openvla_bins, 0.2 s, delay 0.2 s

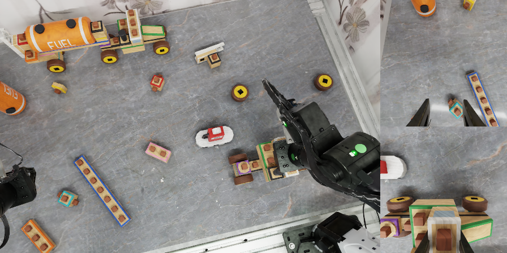R 227 59 652, -6 3 100, 98 -20 6, 31. L -373 109 596, -16 -23 96, 95 -31 8, 43. Camera 759, 0 -27 -96

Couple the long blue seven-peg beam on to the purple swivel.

128 128 127 128 128 128 130 128 128 128 128 128 128 117
